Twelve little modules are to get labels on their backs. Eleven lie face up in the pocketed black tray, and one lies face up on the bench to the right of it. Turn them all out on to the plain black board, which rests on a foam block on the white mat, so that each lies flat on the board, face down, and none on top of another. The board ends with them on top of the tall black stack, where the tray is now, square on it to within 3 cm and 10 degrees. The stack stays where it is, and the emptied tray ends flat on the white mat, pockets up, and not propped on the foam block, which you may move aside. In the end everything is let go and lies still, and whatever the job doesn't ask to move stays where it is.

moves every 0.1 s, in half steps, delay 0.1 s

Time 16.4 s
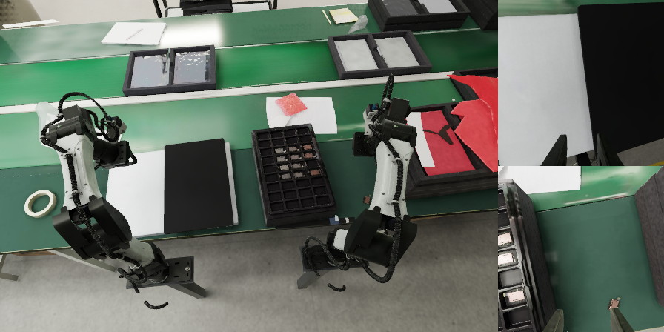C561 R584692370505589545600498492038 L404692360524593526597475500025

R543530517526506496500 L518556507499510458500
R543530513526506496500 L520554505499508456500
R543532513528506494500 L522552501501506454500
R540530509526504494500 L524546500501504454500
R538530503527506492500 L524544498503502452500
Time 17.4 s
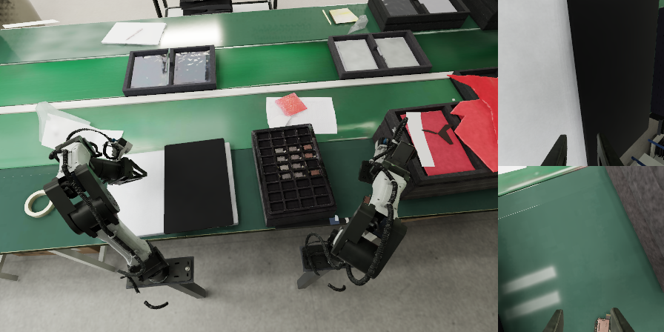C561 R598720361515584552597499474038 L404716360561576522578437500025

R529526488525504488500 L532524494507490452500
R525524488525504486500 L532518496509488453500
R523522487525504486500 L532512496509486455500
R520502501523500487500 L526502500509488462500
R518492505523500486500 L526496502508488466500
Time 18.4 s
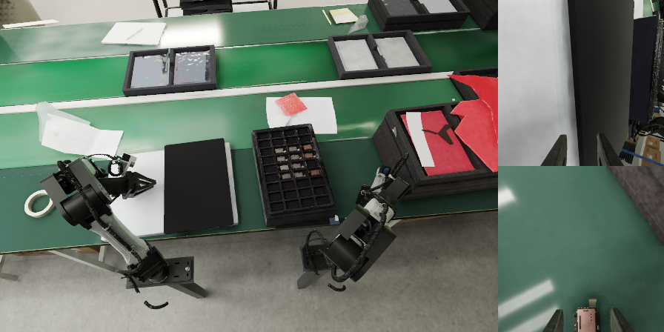C561 R601737349524579556593498462038 L410727357578554531556417502025

R507488509515496489500 L518490497502490474500
R508488507515498491500 L518490497502490476500
R510490505515498491500 L518490497502490476500
R510486507515498491500 L516490499502492476500
R509482511513496491500 L514488499499492478500
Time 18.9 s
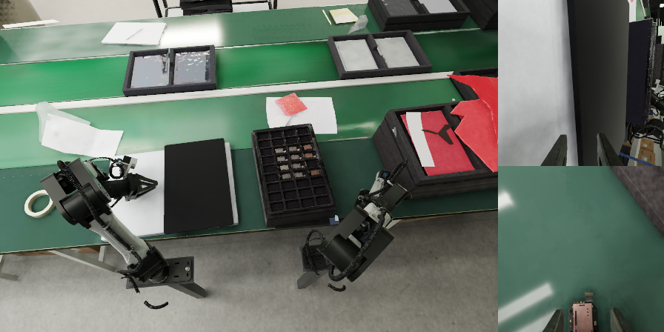C561 R602739347527578557592497461038 L411728357580550534552415502025

R507478516513494491500 L512486499499492480500
R507478516513494493500 L512484499499492482500
R507480515511494493500 L512482497499494482500
R505480514511494493500 L512482497497494482500
R505484510508496495500 L510484497497494484500
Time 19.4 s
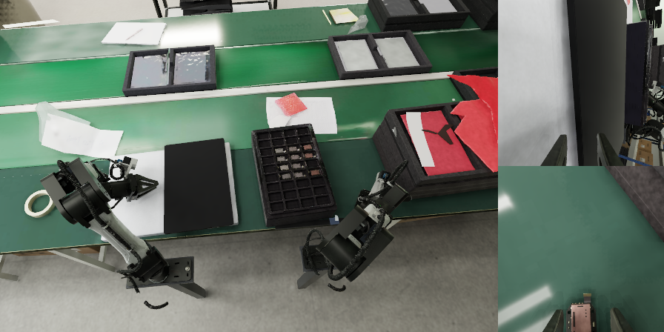C561 R602738348527576559592497461038 L411728357581547536550414501025

R503488508506498496500 L510488495495496486500
R502496504 L508490495495498490500
L506494494496500494500
L504498496
hold
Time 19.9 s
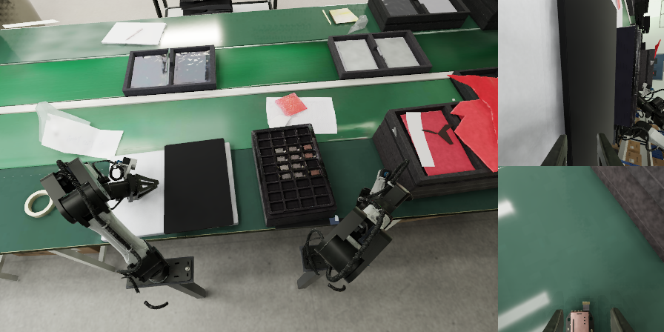C561 R603736349528573562593496462038 L413726357583542537544410503025

hold
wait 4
R494512494496498506500 L504524502500498502500
R489522491491498509500 L510542503
R487524491491498509500 L508544507
R487528489489498511500 L511536515
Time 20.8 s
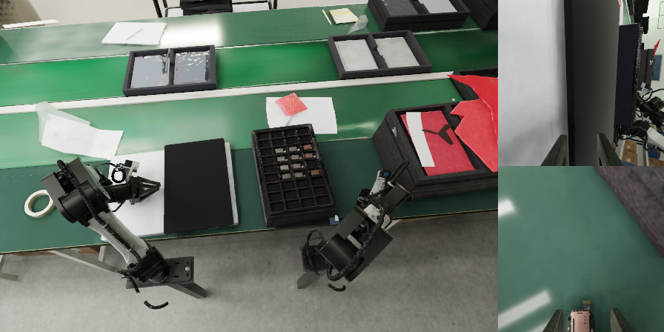C561 R603737349527574561593497463038 L414729355583542536543410505025

R489528491491498509500 L517524521506498504500
R487530489491498511500 L523516520506498504500
R490520493493498508500 L511508521508498505500
R494510496 L507504520508498507500
R496508496 L513504519509500509500
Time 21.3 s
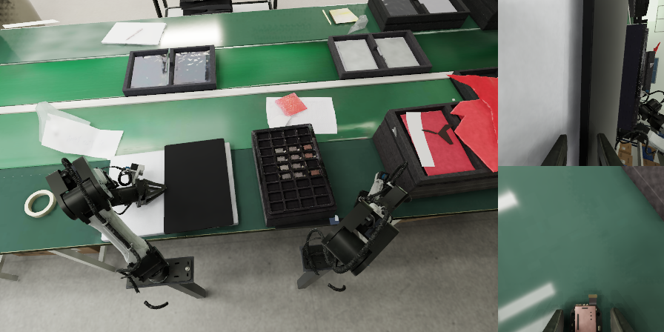C561 R601741348524578558593499463038 L418733356584540537540409508025

R496508496 L517502519509502511500
R496508496 L521502517509502511500
R496508496 L523502518509502511500
R496508496 L519502515509502509500
R496508496 L511502515507502509500
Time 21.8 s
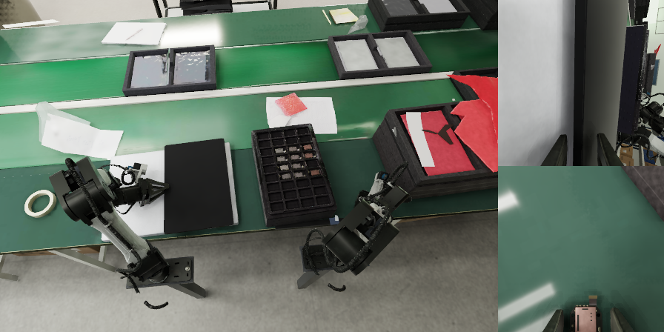C561 R601741348523577559593499464038 L420733357583541538541409508025

R496508494 L505502512505502508500
R496508494 L503502512507504509500
R494508494496500504500 L503502512507504509500
R496508494496502504500 L503502512507504509500
R496508494496502504500 L501502510507504509500
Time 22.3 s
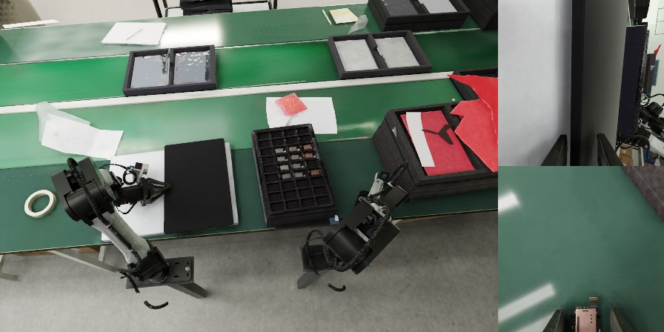C561 R601741348523577559593499464038 L421733357583541538541409508025

R496508494496502504500 L501502510507502509500
R494508494496502504500 L499502510507502509500
R495508492494502504500 L499502510507502509500
R495508492494502504479 L499500510507504509476
R495508492494502504479 L499500510507504509476
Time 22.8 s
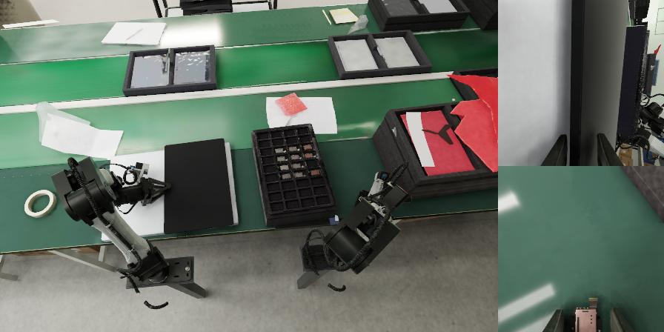C561 R601741348523577559593500464033 L422733357583540538540409508020

R497506492494502504489 L497504508507504511486
R497508492494502504494 L496506506507504513487
R497506492496502504494 L496508506505504512487
R497506492496502504494 L496508506505504512490
R497496492494502504504 L494498506505504512490
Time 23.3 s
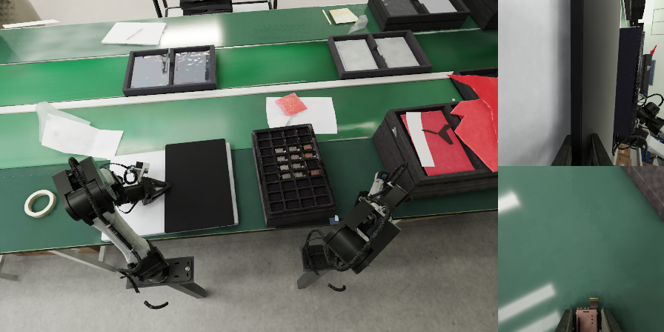C561 R601741348523577559593500464024 L422732358584539539539408507014

R497484492494502504500 L492490503505504512490
R506434496496508502500 L498456504503502512490
R516390499498516500500 L504424504501502510490
R520364507500530496500 L518396505501502510490
R511368509500544498500 L526384506497502508489
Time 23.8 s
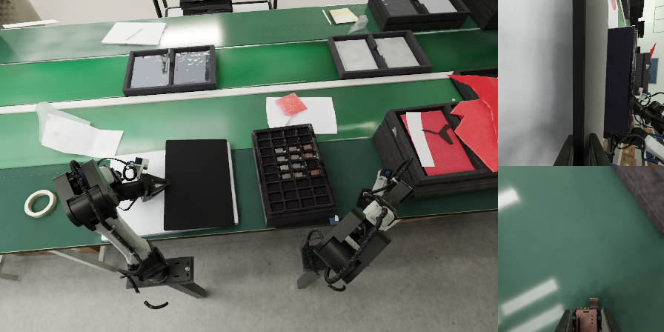C561 R602732348523579557592500461024 L424725359583540539541409505011

R490414499496548504500 L524388506500502504491
R488444493496552506500 L514394505500502500493
R495454492498554504500 L506398502500498496494
R508454497502546498500 L502418502499496492494
R508446505507544492500 L510402499499496484494
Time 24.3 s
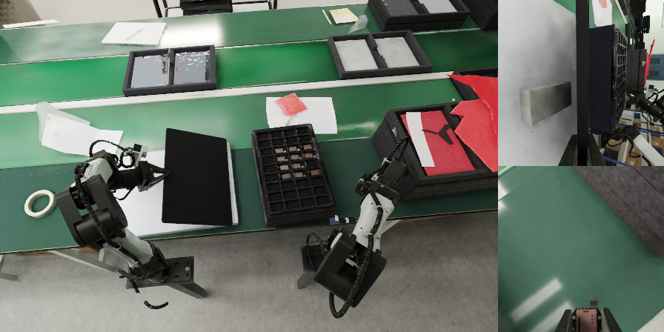C561 R597721349530583547583501445024 L427709360582544537547412503007

R503446510509546491500 L514388499499496480494
R493444518509548491500 L516372501499496478494
R505450514511542491500 L514388501501496480494
R493454518511550491500 L514414497501494480494
R476454522511558491500 L512438497499494478494
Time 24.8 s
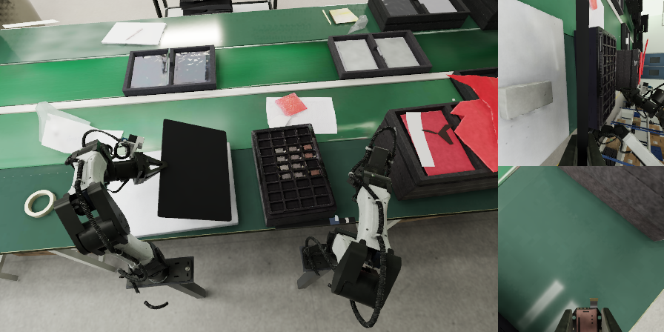C561 R593717351539584538572498431024 L428697360582545537547412502007

R452454535511560491500 L510448499501494478494
R452454535513568491500 L508448501503494480494
R468460522515564489500 L508448503503494480494
R467466520515560489500 L506450504505494482494
R459468519515556489500 L506456506507496484494
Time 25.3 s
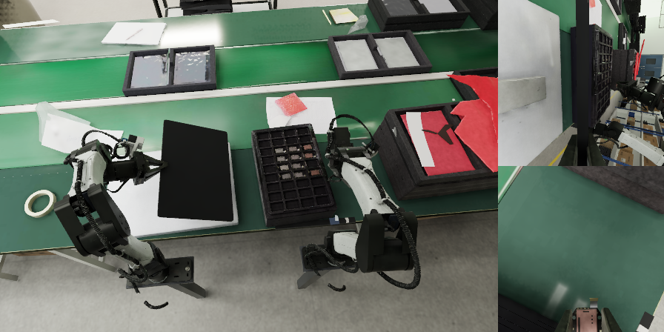C561 R580714358547585525553495415024 L429695359583543536544410505007

R446470528513552489500 L504470506507498488494
R465472520513542489500 L504482504505498490494
R465474518513538489500 L500494502
R459476517511536489500 L500498502
R446476526509532489500
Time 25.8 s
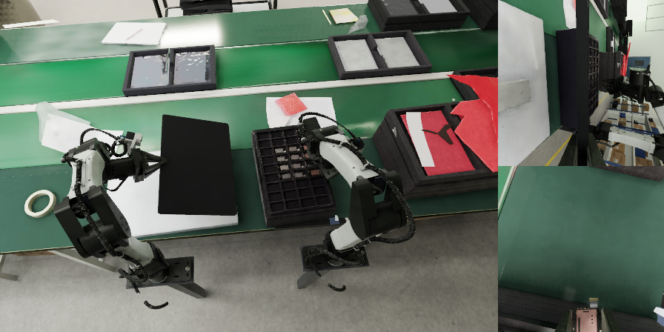C561 R567714364552584514533496406024 L430690359585536538538408503007

R456480521509526491500 L498504500
R467480510509524491500 L498504500
R474480506507520490500 L498504500
R471484508505514490500 L498504500
R476486506503512490500 L498504500
